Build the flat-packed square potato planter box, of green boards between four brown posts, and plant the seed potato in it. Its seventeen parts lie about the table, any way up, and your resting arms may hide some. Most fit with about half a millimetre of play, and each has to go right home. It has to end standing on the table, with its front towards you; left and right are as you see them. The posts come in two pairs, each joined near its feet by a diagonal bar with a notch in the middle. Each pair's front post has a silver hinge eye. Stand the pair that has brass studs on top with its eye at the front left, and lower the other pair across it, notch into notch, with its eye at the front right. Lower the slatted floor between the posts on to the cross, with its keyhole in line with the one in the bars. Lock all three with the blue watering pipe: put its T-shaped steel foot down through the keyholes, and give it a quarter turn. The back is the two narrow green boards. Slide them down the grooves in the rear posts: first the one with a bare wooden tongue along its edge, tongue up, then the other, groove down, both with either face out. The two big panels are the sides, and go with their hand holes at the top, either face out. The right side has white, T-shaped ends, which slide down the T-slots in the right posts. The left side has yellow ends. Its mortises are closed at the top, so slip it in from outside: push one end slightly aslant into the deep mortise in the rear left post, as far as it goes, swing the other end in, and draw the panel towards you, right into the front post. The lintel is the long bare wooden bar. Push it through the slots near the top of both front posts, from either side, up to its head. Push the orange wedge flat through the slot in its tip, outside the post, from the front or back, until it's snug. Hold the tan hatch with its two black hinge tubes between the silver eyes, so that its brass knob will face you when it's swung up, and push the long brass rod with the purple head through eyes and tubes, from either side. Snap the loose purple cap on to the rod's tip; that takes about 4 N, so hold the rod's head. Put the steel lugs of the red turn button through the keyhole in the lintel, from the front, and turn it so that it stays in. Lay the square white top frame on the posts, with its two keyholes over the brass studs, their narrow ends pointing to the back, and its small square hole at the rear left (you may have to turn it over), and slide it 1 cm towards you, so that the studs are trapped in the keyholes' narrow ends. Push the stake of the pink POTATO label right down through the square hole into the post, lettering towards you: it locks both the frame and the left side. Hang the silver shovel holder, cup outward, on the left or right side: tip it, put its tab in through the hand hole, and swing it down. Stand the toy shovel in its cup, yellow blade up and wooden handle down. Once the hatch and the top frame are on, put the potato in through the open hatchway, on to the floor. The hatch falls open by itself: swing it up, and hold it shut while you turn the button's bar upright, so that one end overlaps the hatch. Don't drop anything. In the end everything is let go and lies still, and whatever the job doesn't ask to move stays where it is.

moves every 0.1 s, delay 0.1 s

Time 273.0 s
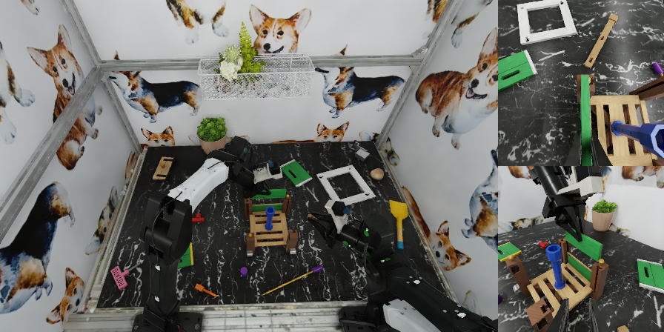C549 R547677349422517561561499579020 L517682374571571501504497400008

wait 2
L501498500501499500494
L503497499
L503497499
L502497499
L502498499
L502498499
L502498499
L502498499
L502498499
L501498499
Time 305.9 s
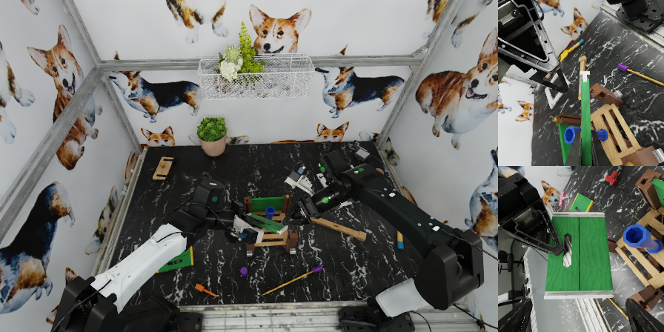C549 R528665338420557481537572559094 L509667336589545511475566429008

R500502502
R500502502
R500502502
hold
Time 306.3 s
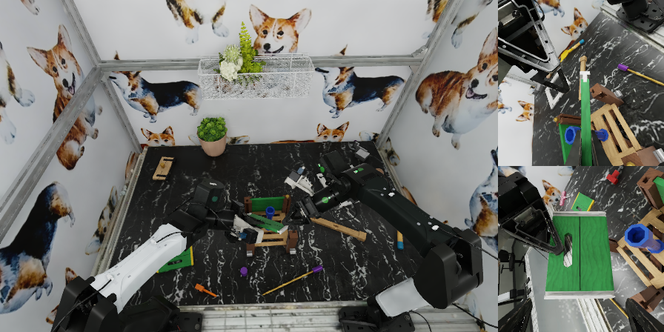C549 R528665338420556480536573558094 L510667336589545511475566429008

hold
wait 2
R515500501506501500500
R530500501511501501500
R538500500514502501500
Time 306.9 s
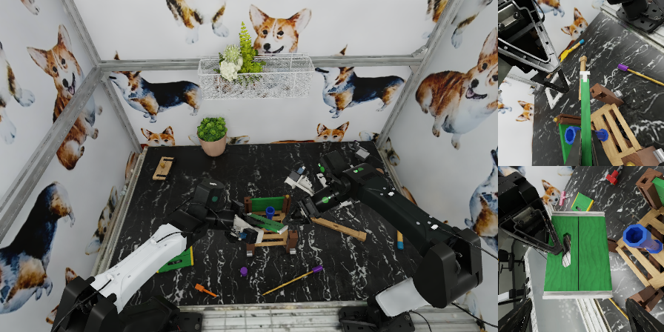C549 R529665339420557481537572560094 L510667336589545511475566429008

R542505498519501500500 L504488502497494498494
R541510498522499500500 L507475505494487496494
R529511497517498499500 L506475506495487496494
R529514502519498499500 L507470510495482495494
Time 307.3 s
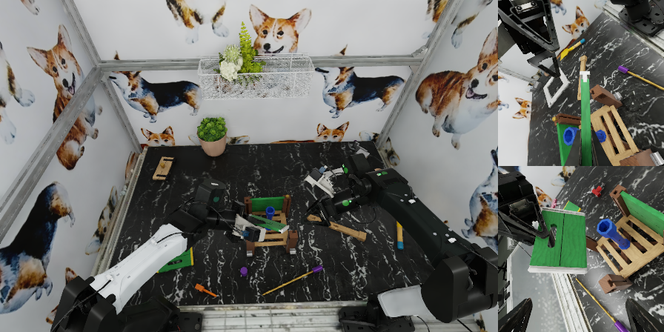C549 R542666342418557495538561569094 L511666336588545512479563425008

R529516505522498500500 L507471513494478495494
R535519510526499500500 L509473515492474494494
R536518516529499501500 L509473517492472493494
R532515520531497501500 L507475520492469492494
